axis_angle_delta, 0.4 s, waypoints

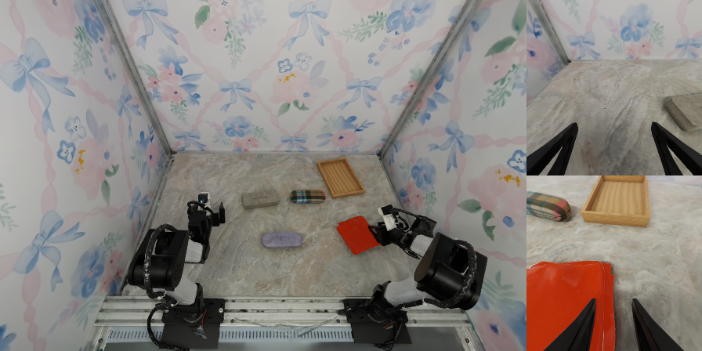R 298 -393 27, 71 27 -65, 34 -94 -1, 46. L 367 298 71, 95 3 -31, 2 -100 -2, 93. Camera -126 88 875, 63 -1 -77, 0 -100 2

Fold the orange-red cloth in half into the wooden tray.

right position: -0.2 0.5 -1.1; rotation: 0.31 0.04 0.95 0.6; gripper: 4.5
